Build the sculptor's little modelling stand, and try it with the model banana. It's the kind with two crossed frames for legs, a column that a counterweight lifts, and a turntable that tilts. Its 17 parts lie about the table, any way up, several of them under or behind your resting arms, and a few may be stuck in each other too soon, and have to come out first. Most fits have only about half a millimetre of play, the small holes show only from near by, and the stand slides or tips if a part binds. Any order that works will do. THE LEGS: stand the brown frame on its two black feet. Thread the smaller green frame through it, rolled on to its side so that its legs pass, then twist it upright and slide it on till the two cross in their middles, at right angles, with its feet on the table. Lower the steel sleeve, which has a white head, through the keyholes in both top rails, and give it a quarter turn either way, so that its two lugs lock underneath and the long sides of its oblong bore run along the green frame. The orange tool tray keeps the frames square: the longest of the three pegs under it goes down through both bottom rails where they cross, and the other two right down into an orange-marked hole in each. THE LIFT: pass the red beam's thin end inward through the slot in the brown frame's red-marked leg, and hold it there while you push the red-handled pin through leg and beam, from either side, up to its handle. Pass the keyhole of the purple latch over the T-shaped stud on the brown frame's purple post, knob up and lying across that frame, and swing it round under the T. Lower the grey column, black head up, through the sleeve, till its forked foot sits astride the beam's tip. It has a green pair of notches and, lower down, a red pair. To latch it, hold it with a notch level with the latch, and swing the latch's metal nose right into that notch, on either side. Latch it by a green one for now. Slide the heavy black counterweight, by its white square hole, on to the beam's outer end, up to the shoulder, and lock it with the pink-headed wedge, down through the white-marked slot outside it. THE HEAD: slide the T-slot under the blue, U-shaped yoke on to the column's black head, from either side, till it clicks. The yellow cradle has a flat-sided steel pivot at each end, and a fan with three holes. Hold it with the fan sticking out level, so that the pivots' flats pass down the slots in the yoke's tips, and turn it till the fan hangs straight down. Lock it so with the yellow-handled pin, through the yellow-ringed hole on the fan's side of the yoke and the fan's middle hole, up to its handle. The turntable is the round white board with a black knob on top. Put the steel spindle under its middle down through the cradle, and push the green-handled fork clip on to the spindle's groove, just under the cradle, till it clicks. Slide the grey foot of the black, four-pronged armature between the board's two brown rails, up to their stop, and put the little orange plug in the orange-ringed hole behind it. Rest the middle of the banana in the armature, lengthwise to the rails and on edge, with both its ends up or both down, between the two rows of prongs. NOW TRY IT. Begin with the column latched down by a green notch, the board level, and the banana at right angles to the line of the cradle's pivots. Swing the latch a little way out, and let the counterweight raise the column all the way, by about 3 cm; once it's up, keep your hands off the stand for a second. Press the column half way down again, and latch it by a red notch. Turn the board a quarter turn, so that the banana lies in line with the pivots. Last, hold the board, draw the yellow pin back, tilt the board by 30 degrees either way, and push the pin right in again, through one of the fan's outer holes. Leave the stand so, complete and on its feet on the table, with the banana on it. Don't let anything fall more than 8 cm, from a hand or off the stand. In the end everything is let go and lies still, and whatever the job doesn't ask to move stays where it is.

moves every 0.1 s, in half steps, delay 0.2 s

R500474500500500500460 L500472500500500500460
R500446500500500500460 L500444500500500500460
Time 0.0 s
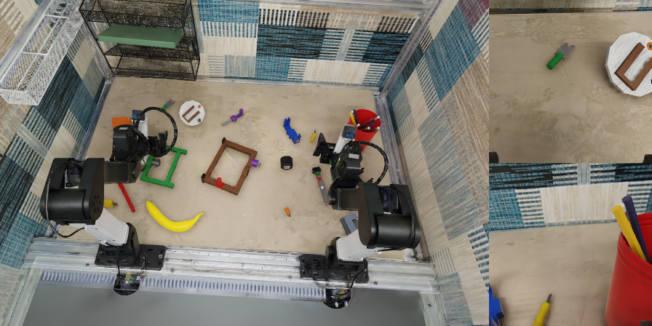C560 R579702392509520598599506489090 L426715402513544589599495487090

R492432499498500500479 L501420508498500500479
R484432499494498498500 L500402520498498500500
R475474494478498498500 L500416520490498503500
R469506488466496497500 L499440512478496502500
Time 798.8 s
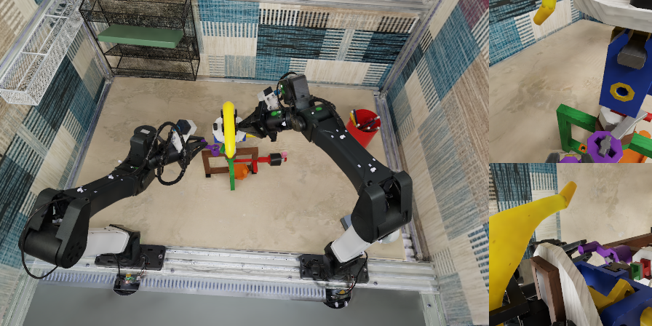C560 R499670376415549517548587492001 L474693378581525554555501417013

R500502500
R500502500 L498502498498498498490
L498502498498496498490
R500504500 L498502498498494500490
R500504500 L498500498498494500490
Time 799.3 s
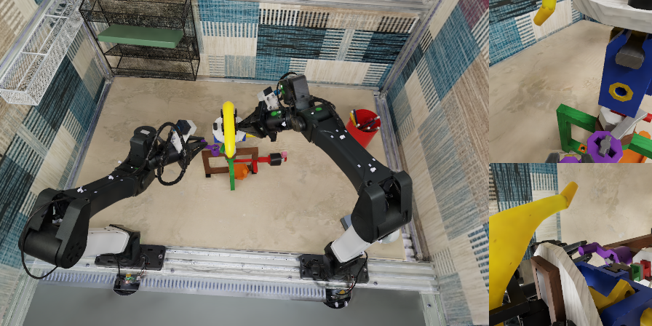C560 R499670376414549517548587493001 L474693378580524554556501417013

R500504500 L498500498498494500490
R500504498 L498502498498494500490
R500504498 L498502498498494500490
R500504498
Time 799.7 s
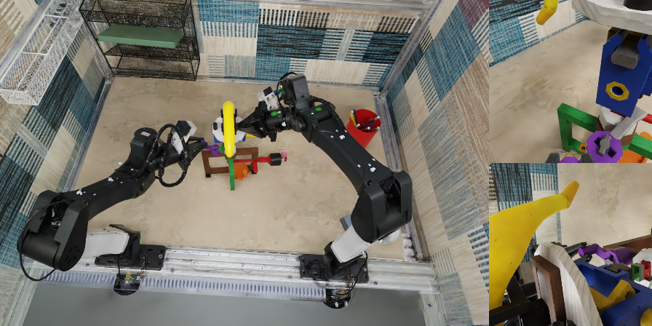C560 R499670376414549517548587493001 L474693377579524556558501419013

R500506498 L498502500498494500490
R500506498 L498500500
R502506498
R502506498 L500500498500496500490
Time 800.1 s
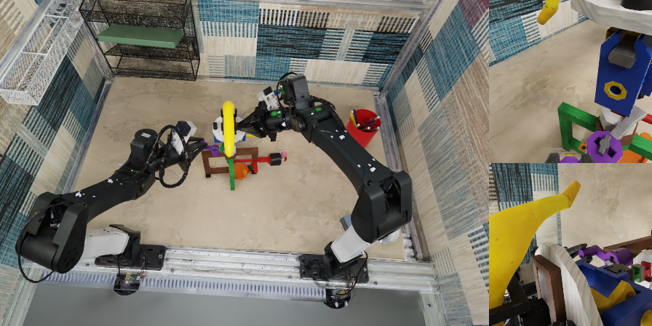C560 R499670376414548518548587493001 L474693377578525558559501420013

R502506498
R502506498 L500500500500494500490
R502506498
R502506498 L500500500500494500490
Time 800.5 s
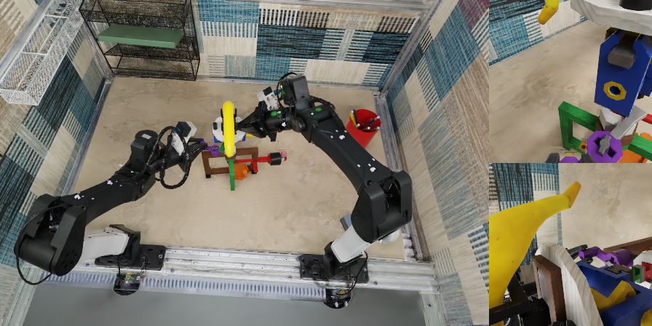C560 R499670376414548517548588493001 L474693376577525559561500420013

R502506498 L500500502500494500490
R502506498 L498500502500494500490
R500506500 L498500502500494500490
R500506500
